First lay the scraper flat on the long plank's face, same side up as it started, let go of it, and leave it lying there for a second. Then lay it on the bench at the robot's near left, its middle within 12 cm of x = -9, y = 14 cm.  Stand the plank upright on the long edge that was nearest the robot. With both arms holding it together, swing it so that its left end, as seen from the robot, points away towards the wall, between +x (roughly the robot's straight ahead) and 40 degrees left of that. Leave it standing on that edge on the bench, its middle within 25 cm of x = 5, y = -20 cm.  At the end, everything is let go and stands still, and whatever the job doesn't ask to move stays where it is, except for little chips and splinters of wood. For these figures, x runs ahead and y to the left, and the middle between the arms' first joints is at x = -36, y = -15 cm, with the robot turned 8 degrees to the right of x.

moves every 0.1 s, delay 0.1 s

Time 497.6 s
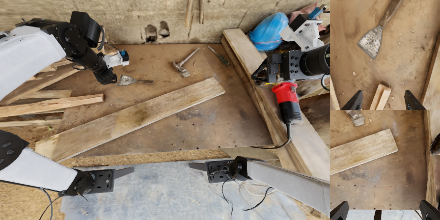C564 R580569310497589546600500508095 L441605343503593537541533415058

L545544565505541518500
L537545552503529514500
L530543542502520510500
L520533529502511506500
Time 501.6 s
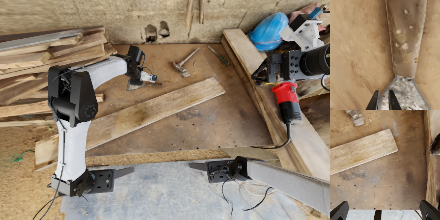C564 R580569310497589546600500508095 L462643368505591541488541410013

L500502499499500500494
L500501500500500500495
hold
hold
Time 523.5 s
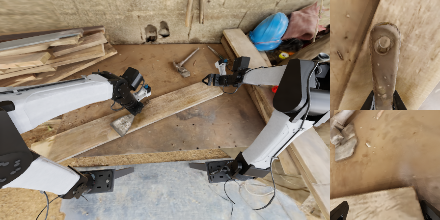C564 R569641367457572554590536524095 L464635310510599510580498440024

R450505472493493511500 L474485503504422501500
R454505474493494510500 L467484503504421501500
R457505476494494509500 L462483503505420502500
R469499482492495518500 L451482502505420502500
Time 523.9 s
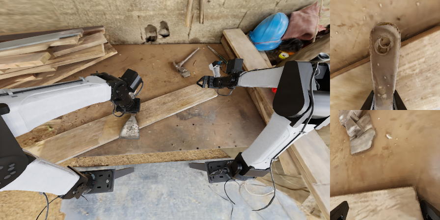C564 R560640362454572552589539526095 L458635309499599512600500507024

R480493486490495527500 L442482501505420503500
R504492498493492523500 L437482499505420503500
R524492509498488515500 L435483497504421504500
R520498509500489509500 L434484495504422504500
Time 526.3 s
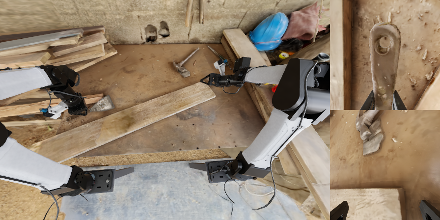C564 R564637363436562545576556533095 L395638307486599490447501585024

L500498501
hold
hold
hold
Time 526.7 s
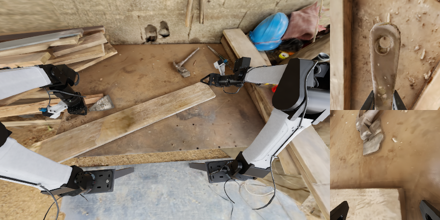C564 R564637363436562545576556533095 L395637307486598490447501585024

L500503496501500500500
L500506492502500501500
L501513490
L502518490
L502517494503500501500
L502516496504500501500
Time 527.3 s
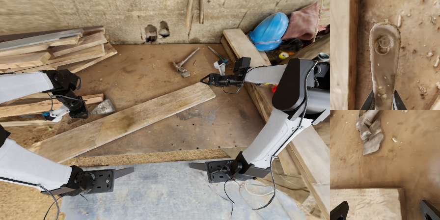C564 R564637363436562545576556533095 L395641303486598488447503585024

L502513497504500501500
L503510498504500501500
L502505500504500501500
L502502501503500501500
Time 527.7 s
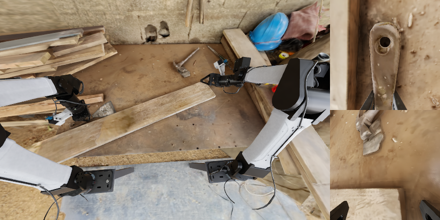C564 R564637363436562545576556533095 L396645301486598489447502584024

L502502501503501501518
L502501500502501500518
L502502499502501500511
L502502499
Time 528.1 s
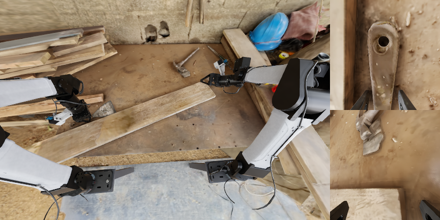C564 R564637363436562545576556533095 L395645302486599490446500584041

L502501499
L502501499
L501502499
L501502499
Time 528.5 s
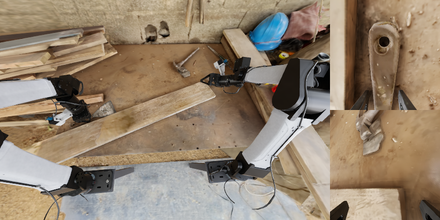C564 R564637363436562545576556533095 L395645302485599492446499584041

L501494499
L501486499
L499468498499502500500
L496451498500504501500
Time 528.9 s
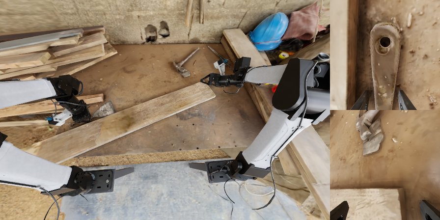C564 R564637363436562545576555533095 L396644301485599492446499584041

L484448495502513504540
L474455488502522507540
R498500499 L458471475500535512533
R497500498 L447483470500546515514
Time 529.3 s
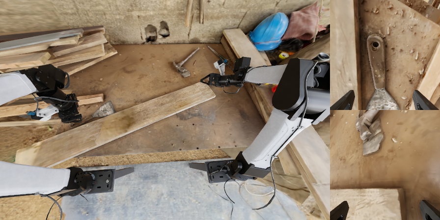C564 R564637363436562545577555533095 L391630301481598500457491590084

R496500497 L437489466504556518507
R494501495 L429486471510563521500
R492501493499499501500 L425484469519566520500
R490501491 L422483468527569518500
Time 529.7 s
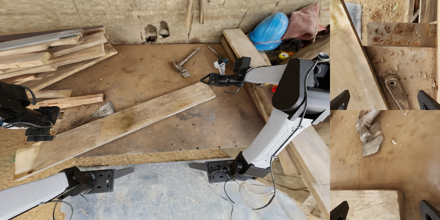C564 R564637364436562546577554534095 L373627284472595513498486599093

R490501490 L421483460535569515500
R491500490 L421483453543570513500
R492498491 L427483452547568512500
R493496492 L428478453551564512500
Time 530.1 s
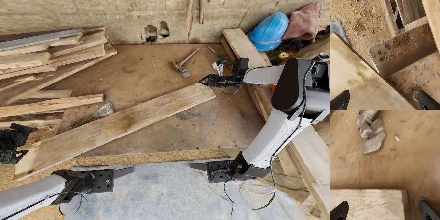C564 R562638363436562545576555534095 L353628269482590540534468588093

R494496492 L440484460549554513500
R494496492 L454495466545544512500
R494496492 L478511481537532510500
R494496492 L500522498527521508500
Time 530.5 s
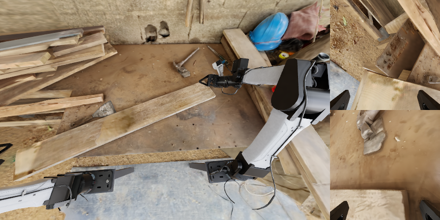C564 R562638363436562545577555534095 L334630256502574568564448556093

R495496492 L520514515518513506500
R496496493 L522503523513508506500
R498497496 L511497518509504506500
R500497498 L499491512507501507500
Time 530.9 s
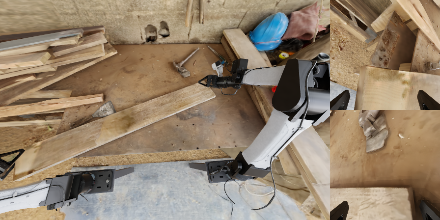C564 R561638361435562544576555534095 L341639257512563576570440538093

L490487507507500508500
L491488507507500506500
L494489507506500504500
L494490506506499503500
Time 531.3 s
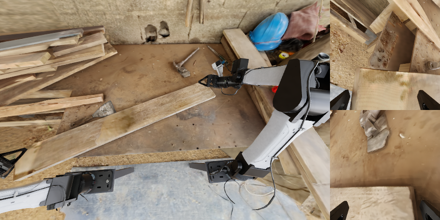C564 R561637361435562544576556533095 L341638258511563577573442537093

L494491505505499503500
L495493504503500503500
L496495502
L497497501
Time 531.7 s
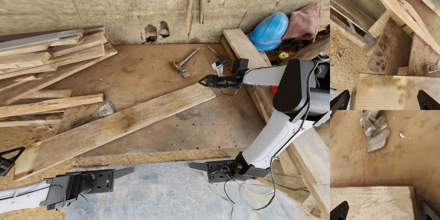C564 R561637361435562544576556533095 L340637259509559580574442535093

L498498500
hold
hold
hold
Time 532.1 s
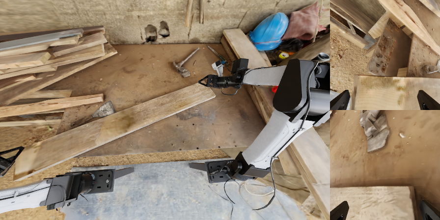C564 R561637361435562544576556533095 L340636260508559580574443534093

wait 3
R491500494498498502500 L509501503500500496500
R482501488496496505500 L518501506500500492500
R465501474491491511500 L537499510501500482500
R451500463486488517500 L554499513503500472500
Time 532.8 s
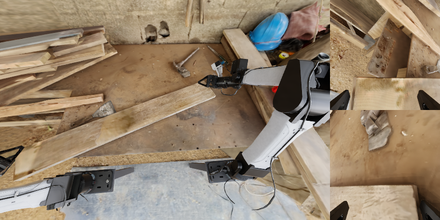C564 R560637360435562543576556533095 L340635260509559580575443534094

R437492452482483524500 L567492517505500461500
R422485440478478531500 L582485522507500450500
R422473447484477532500 L574477526510499453500
R423461453489476532500 L565468531513499457500
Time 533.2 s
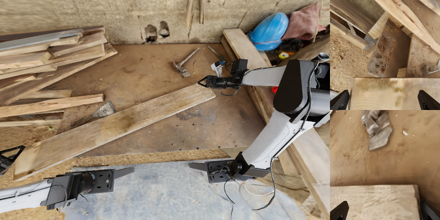C564 R559638360435562544576556534095 L341635261508559580576445534095

R424456453489476532500 L563463535514499457500
R424452452489477532500 L561460538514499458500
R425448451489477532500 L561457541514499457500
R426447450489477531500 L561456541515498456500
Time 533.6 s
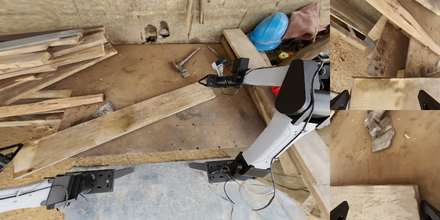C564 R559635359435561545576556534095 L340632263508560580578447532095

R428446449489478531500 L561457540515496455500
R430446448489478531500 L562457538516495454500
R433444445488479531500 L564457535517493455500
R435443442488478531500 L564456532518492456500
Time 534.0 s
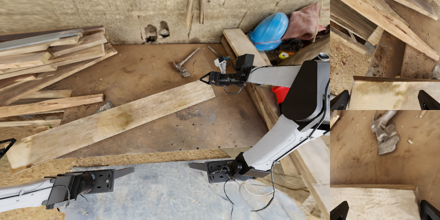C564 R559628358435561546576555534095 L338625267505559581579448533095

R437443438488478531500 L566457526520490456500
R439444436488478532500 L567459522521489456500
R441449432488479532500 L569466512521487455500
R442452429487479532500 L570471505521485455500
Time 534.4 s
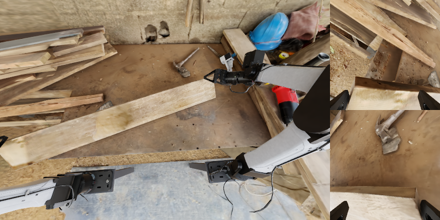C564 R562620353437561548577555532095 L339618266496557582577449538095

R444457425485479532500 L572477501520486455500
R447463423483480533500 L574484500519487456500
R447470422482481533500 L575491501517490456500
R448475422481482534500 L576496501516492457500
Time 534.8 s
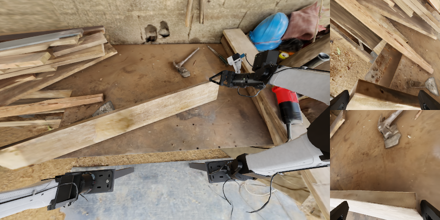C564 R566614344439562549578554530095 L342613258483553583573449547095

R447479425480483535500 L576499503515495456500
R447481429479484536500 L576500505515498455500
R445483435479484537500 L574501510515499455500
R443483439479484537500 L573501515515500454500
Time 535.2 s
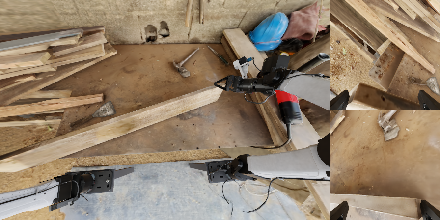C564 R569613336440563550580553530095 L345612250477553582571451551095

R440484445480484537500 L570501521515500454500
R439484448479484537500 L568500524516500454500
R438483450479485538500 L567500526516500453500
R438483450479485538500 L567500526516500453500
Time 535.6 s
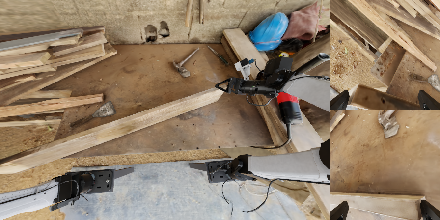C564 R570613334440563549580552531095 L346612248477553581572453551095

R438483451479485538500 L566499526517499452500
R438483451479485538500 L566499526517499452500
R438483451479485538500 L566499526517499452500
R438483451479485538500 L566499527517499452500
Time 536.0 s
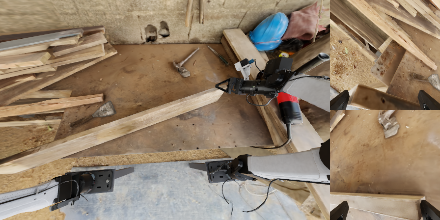C564 R570613334440563549580552531095 L346612248477553581572453551095

R439483447479485538500 L568499522517499452500
R441483442479485538500 L570499518517499452500
R446484447480486535500 L564499517516499455500
R449486454482488533500 L558499519514499459500
R459489467486491525500 L543498517511500469500
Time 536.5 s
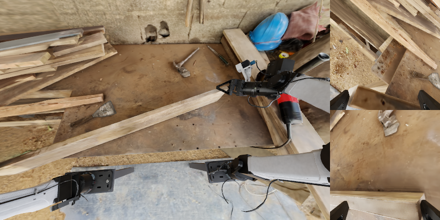C564 R571613332440563549580551531095 L347613246477553581572453551095

R471492477490494518500 L529499512508500478500
R486495489495497510500 L513499506504500489500
R500499501500500502500 L497499500501500499500
R507499504 L490499497
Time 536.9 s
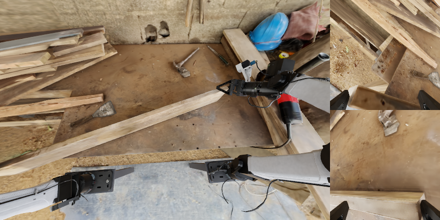C564 R571613332440563549580551531095 L347612246477554581572454551095

R514499506 L483500494
R514488506499498503500 L483493494
R513479508500497502500 L488487496502499497500
R507468506500494502500 L493475497501497496500
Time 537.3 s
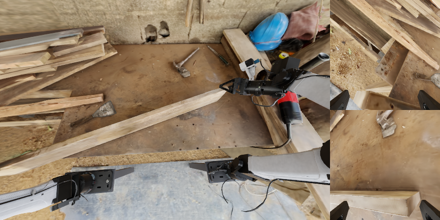C564 R575610333441563550580551531095 L342609244476554580573456552095

R505463503500491502500 L494467497501496496500
R495471497500485500495 L500469499499490495495
R486484490501479499495 L507473501497486495495
R468500481502469496490 L518487505493477494490
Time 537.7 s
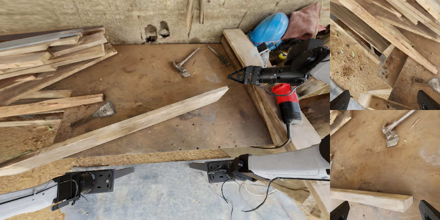C564 R577596336439563549579545541092 L339598243471555579572458555091

R457509478505460493490 L523502506490470494490
R445511475509450490490 L527515505486459494490
R444512474512444488490 L524518501483450496490
R445513472514442485492 L522517497481441498492
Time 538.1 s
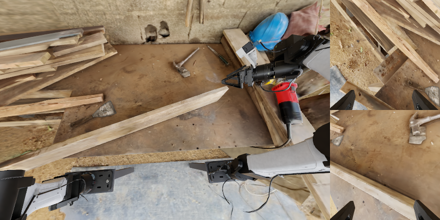C564 R563596331430566528560533572077 L353596250456563564557465574077

R447514471515441484500 L519515491480434499500
R447516468514441483500 L518516485481429500500
R448518469513443483500 L521519479480424502500
R453522471510451485500 L529521479479428504500
